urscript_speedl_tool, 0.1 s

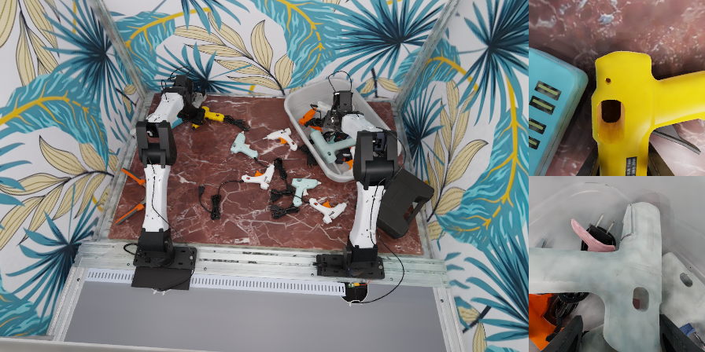R 302 888 734, 21 78 60, 94 0 -33, 66. L -286 936 785, 13 94 32, 93 -1 -36, 34. Camera 951, 0 88 48, 100 0 0

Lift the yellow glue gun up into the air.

speedl(in_tool([0.002, 0.006, -0.080, -0.02, -0.17, 0.05]), a=5) # right
rq_move(70) # right
speedl(in_tool([0.037, 0.009, -0.126, -0.01, 0.06, 0.02]), a=5) # left
rq_move(255) # left
